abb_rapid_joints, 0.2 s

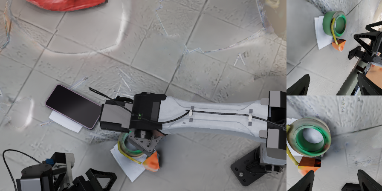R joints 49 106 84 -74 4 28, 217 -76 108, 0 -11 -99, 37 -92 10, 74. L joints -27 67 44 -44 40 -40, 168 102 145, -3 -71 -70, 8 -70 71, 83. Camera 114 24 950, 23 -14 -96, -53 -85 0
T_ROB_R: MoveAbsJ [49.3,105.7,84.4,-73.8,3.9,27.7], vmax, fine, tool0;
T_ROB_R: g_MoveTo 73.6;
T_ROB_L: MoveAbsJ [-27.2,66.8,44.0,-44.2,40.0,-39.5], vmax, fine, tool0;
T_ROB_L: g_MoveTo 82.6;

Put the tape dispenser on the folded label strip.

T_ROB_R: MoveAbsJ [49.7,98.9,80.2,-74.6,4.3,28.1], vmax, fine, tool0;
T_ROB_R: g_MoveTo 83.8;
T_ROB_L: MoveAbsJ [-26.2,66.5,48.2,-48.8,37.9,-36.8], vmax, fine, tool0;
T_ROB_L: g_MoveTo 92.2;
